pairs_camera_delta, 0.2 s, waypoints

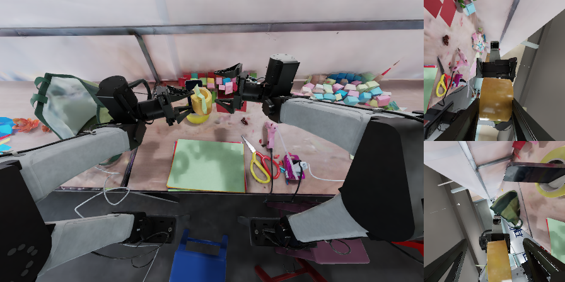R 20 -177 445, -94 -22 28, 4 70 71, 92. L -61 -124 408, 95 -28 17, -8 -69 -72, 48. Camera 556, -1 -47 -88

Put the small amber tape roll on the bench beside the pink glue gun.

R: position x=+1 y=-1 z=-1 rotation rx=+0.1 ry=+0.6 rz=-0.2 | L: position x=+4 y=+4 z=-8 rotation rx=+0.6 ry=+0.8 rz=+1.5 grip=-43
